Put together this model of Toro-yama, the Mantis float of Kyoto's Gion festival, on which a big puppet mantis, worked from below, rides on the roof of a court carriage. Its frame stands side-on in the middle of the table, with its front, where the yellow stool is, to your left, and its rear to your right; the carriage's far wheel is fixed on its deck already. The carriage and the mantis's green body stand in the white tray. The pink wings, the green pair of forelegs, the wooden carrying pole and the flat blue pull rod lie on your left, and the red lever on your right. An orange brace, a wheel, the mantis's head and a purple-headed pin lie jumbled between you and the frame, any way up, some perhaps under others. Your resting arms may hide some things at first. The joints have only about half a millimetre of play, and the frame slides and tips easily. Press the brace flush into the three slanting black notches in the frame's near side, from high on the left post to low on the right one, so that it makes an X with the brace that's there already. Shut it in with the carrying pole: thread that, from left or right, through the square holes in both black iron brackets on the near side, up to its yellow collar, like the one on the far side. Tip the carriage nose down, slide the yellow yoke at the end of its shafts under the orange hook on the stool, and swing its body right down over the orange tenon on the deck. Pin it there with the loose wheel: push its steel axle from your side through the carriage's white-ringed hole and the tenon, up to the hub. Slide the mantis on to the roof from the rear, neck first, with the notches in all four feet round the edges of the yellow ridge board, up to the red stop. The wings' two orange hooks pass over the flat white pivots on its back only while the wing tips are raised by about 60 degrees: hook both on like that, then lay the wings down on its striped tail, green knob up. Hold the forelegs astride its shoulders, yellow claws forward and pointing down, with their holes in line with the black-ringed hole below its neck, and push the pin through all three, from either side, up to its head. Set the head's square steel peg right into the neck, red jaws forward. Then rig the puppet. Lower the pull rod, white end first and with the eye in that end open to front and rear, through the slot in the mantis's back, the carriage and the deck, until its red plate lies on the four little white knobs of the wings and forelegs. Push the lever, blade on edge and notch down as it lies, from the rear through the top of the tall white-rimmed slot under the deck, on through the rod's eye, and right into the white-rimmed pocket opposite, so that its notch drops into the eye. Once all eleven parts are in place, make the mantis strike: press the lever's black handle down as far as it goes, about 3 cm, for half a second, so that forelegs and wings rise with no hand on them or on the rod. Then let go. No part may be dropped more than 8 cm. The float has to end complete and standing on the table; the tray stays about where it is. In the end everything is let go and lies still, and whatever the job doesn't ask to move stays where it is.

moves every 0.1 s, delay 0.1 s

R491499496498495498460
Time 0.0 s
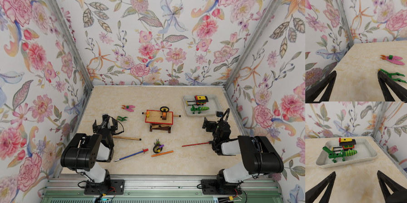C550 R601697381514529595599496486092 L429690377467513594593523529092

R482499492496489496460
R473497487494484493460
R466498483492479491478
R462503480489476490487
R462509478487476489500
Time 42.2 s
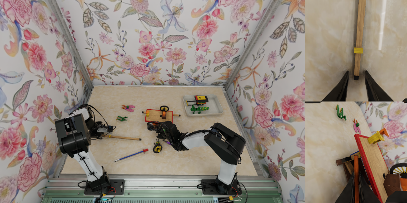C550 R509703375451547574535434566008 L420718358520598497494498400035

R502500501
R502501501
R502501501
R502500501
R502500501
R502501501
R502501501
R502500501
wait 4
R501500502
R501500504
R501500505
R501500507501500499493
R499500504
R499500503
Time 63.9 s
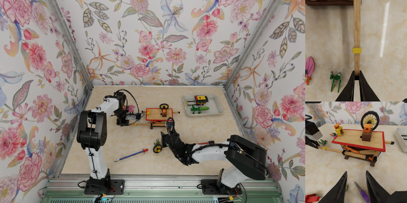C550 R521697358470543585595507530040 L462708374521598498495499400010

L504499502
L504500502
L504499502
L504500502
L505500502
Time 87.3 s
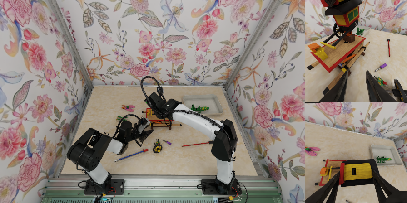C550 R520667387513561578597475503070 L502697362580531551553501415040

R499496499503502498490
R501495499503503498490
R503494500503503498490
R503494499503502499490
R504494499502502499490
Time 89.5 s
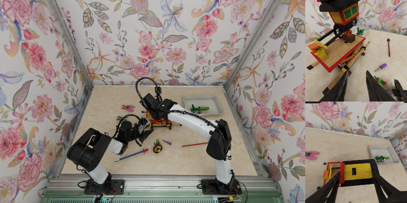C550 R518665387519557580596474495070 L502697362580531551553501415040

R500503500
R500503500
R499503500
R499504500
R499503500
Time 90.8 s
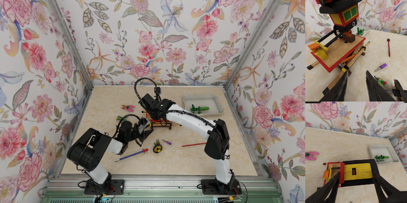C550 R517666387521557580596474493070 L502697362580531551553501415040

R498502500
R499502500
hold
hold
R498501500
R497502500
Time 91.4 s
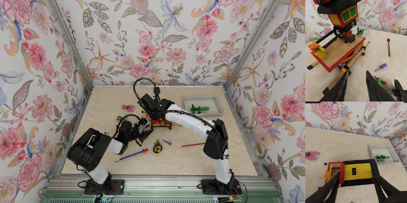C550 R516666387521557580596474494070 L502697362580531551553501415040

R496503500500500502490
R496503499500500503490
R499503501500500504490
R502504502500500505490
R502505502500500505490
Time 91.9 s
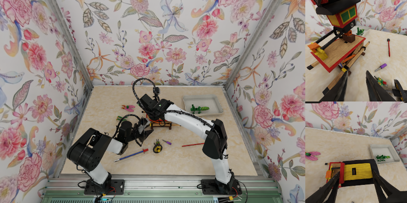C550 R515666387521557580596475493070 L502697362580531551553501415040

R503503501500500504490
R503503499499499503490
R503503499499499503490
R503502500498499503490
R503502500
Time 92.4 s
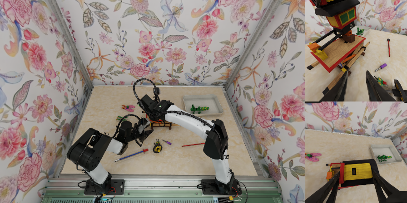C550 R515667387520556581597477492070 L502697362580531551553501415040

R501502499
R501502499
hold
hold
hold
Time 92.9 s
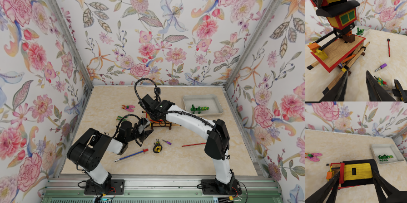C550 R516667387518557580597479493070 L502697362580531551553501415040

hold
R500500498
hold
R501501499500500500490
R501501499500500501490
R502502500500500502490
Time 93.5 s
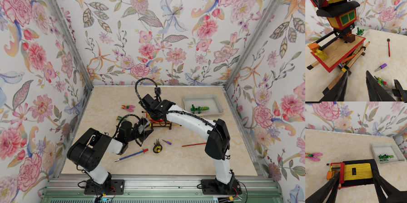C550 R516668387518558580598480493070 L502697362580531551553501415040

R502502499500500503490
R501502499500500503490
R501502500500499503490
R501503500500499503490
R501503500500499503490
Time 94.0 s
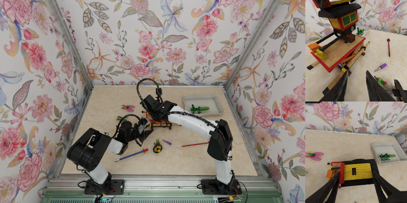C550 R516668386515558580598483494070 L502697362580531551553501415040

hold
hold
hold
hold
hold
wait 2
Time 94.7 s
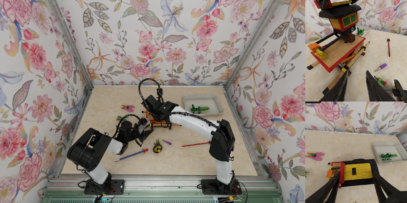C550 R517669386514558580599485494070 L502697362580531551553501415040

hold
hold
R501502500500500502490
R503503500500500504490
R503505500500500506490
R503506499500500507490
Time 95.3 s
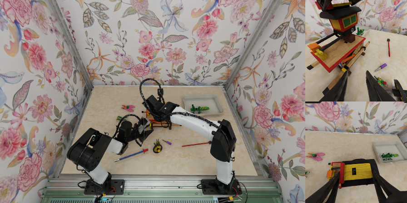C550 R517669387512558580599488494070 L502697362580531551553501415040

R503506499500500507490
R503506500500500507490
R503506500500500507490
R503506500500500507490
R501505500500500505490
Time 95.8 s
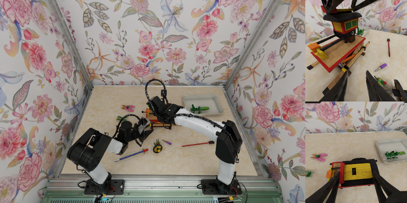C550 R519672386506559581600497494070 L502697362580531551553501415040

R500503500499500503490
R500502500
R499502500
R499502500
R500502500
R500502500
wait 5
L493497497
L487494495
L484493493
L486495493
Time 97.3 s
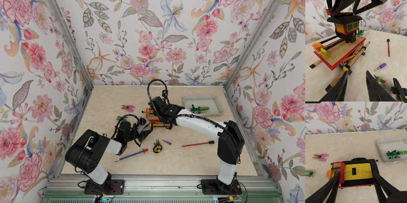C550 R519672386505559581600500494070 L500695362580530552554501416040

L490499492
L491502491497501502500
L491501492498501502500
L491500492
L491501493
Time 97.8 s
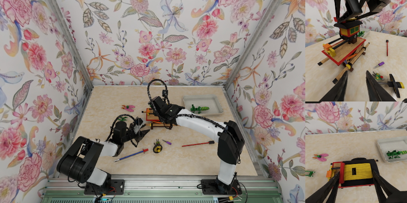C550 R519672386505559580600500495070 L496692360580529552554501416040

L493503493498501502500
L495504494498501502500
L497505496
L498505497
L498505497
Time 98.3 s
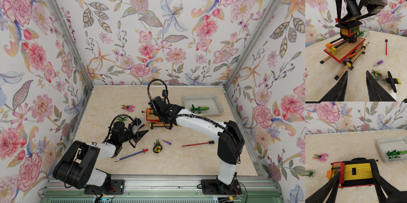C550 R519672387505559580600500494070 L494692359580530552554501416040

L498504498
L498503498
hold
hold
hold
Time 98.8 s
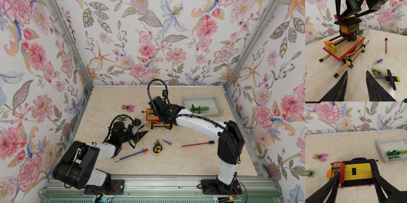C550 R519672387505559580600500494070 L494693358580532551554501416040

hold
hold
R499501500500500500523
R499500499501500499523
R501501499501499497516
R504503499500499494500
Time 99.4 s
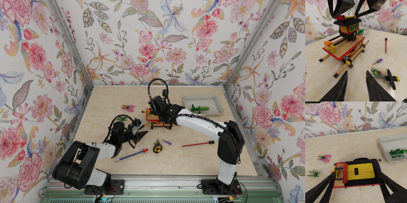C550 R518671387502559581600506493091 L494693358580532551553501415040

R503497489500498493500
R502491480500498493500
R502490471499496493500
R500489464499495494500
R498493461498492496460
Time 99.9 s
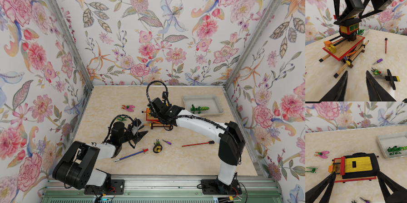C550 R519673381504563577600501494091 L494693358580532551553501415040

R497497461498490498460
R497501465497490499461
R495504465497489499482
R492505465497488499491
R492505466497488500500
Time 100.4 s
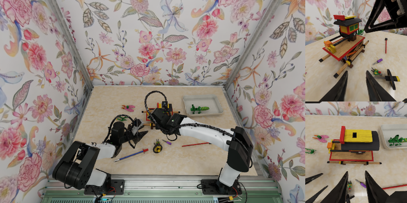C550 R519679365499571570600497504035 L494693358580532551553501415040

R491505465497488500500
R491506465496487501500
R491505467497487501500
R491506466496487501500
R490506466496487501500
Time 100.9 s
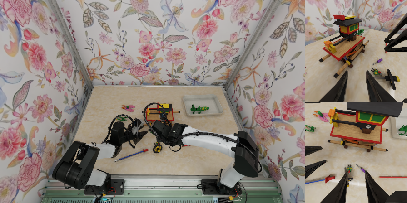C550 R518688350492580560598496518035 L494693358580532551553501415040

R489506467497487501500
R490507468497488501500
R490505472498488501500
R491502476499489502500
R490499481500490503500
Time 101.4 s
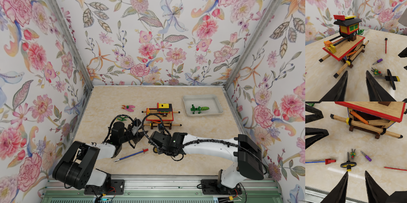C550 R517695336488586549595497530035 L494693358580532551553501415040

R490496486501492503500
R489494490502493504500
R489493492503493504500
R490493493503493503500
R489492494504494504500
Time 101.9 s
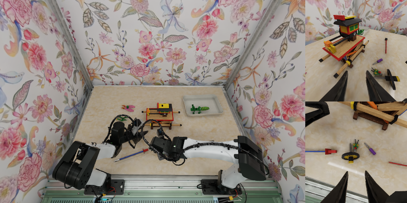C550 R518699330486589543594498535035 L494693358580532551553501415040

R488491495504494504500
R489492495504494504500
R489491496504494504500
R490491499504494504500
R490489501505495504500
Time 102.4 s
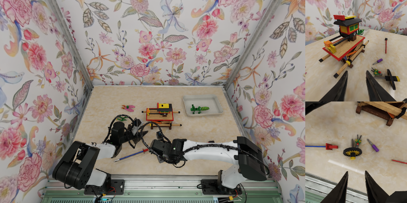C550 R517700327485590541593498537035 L494693358580532551553501415040

R490488503506495504500
R490488503506495504500
R490488503506495504500
R490488503506495504500
R490488504506496504500
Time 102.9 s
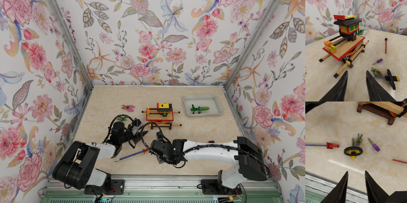C550 R517700326484590540592499538035 L494693358580532551553501415040

R494492505505497502500
R497496505504498500500
R499498504
R500499502
hold
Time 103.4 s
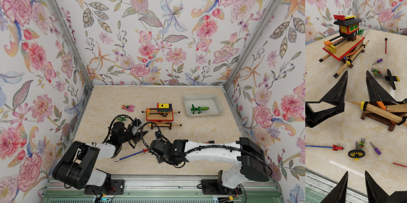C550 R515698327480588543591500542035 L494693358580532551553501415040

hold
hold
hold
R498511506
R496519511
R496524514500501500500
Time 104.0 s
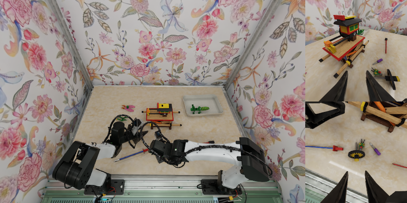C550 R514698328479587544591500542035 L494693358580532551553501415040

R498529513
R498527512
R497523510
R497520509
R499516506
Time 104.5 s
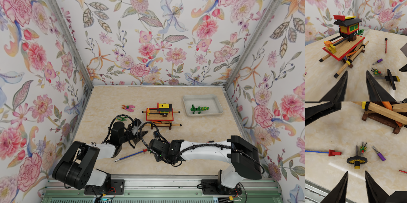C550 R512704332479587546591500542035 L494693358580532551553501415040

R501516505
R501517504
R502519505
R502520505
R502519505
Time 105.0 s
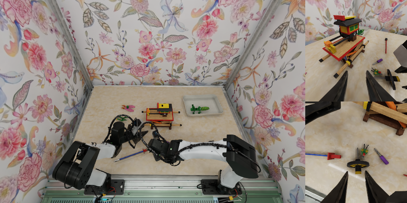C550 R511707333479586546591500542035 L494693358580532551553501415040

R503516503
R503514501
R504512500
R504512500
R504512500497500498500
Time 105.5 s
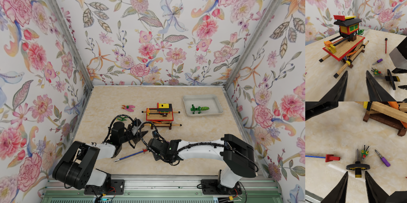C550 R510708334478586547591500542035 L494693358580532551553501415040

R504512500497500498500
R504511499497500498500
R502507498
R500503498
hold
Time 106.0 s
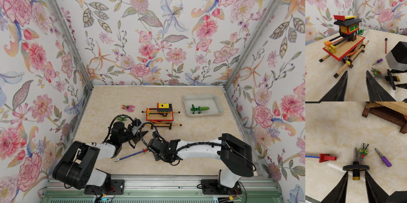C550 R512711334480587545591499542035 L494693358580532551553501415040

hold
hold
hold
R501500501501500500472
R500500500501500500472
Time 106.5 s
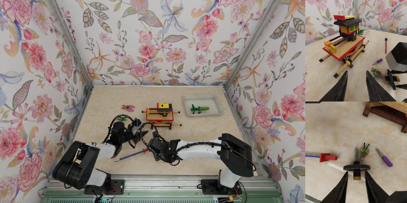C550 R512711334480587544591500542028 L494693358580532551553501415040

R501500500501500500486
R501499500500500500493
R501499500500500500493
R501499500500500500493
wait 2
R501486500
R501473501500501500490
R505463508505505501490
R506455517510510504490
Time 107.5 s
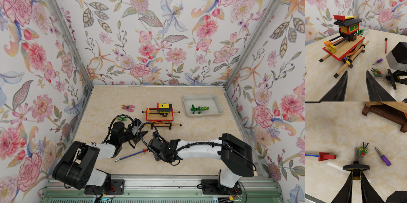C550 R512710334481588544591498542015 L494693358580532551553501415040

R509456526516514506490
R512461532519518506490
R513464535520520506490
R513465537521521506490
R513463537522521508490
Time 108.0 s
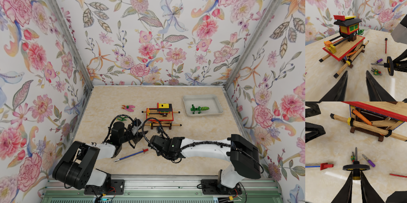C550 R516701341487580559596495529015 L494693358580532551553501415040

R512460538524521509490
R510461536523519509490
R509463533521518509490
R507467528517514508490
R504472525514511507490
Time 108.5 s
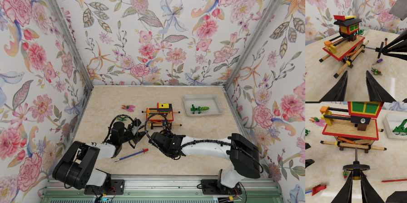C550 R521694351498566575599494509015 L494693358580532551553501415040

R501476523511508506490
R499479521509506506490
R498481516507504505490
R496483514506503504490
R495484514505502503490
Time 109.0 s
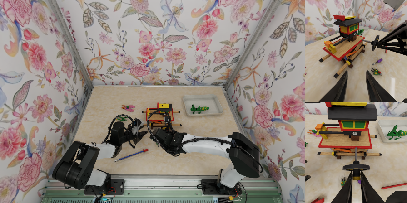C550 R523691357501561580600496502015 L494693358580532551553501415040

R495485516505502503490
R495485517505502503490
R494488514505502503490
R493489511504501503490
R493489508504501503490
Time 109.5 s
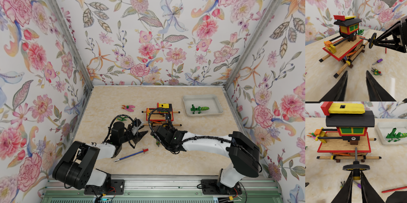C550 R524690360501559581600497500015 L494693358580532551553501415040

R494488507504501503490
R494489507503501503490
R494489507503501503490
R495490506503501502490
R497494504
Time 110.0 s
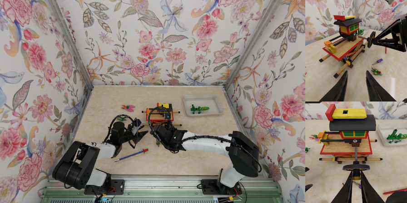C550 R523688361500558581600499501015 L494693358580532551553501415040

R500498502
hold
hold
hold
hold
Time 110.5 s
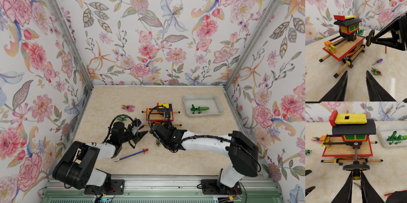C550 R522687362500557582600499500015 L494693358580532551553501415040

hold
R500500502
R500500503
R500500505
R499499506
R498499506501500501490
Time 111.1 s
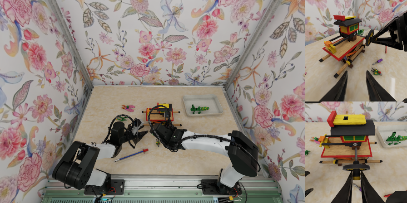C550 R523687363501557582600498499015 L494693358580532551553501415040

R498499506
R498500504
R498500502
hold
hold
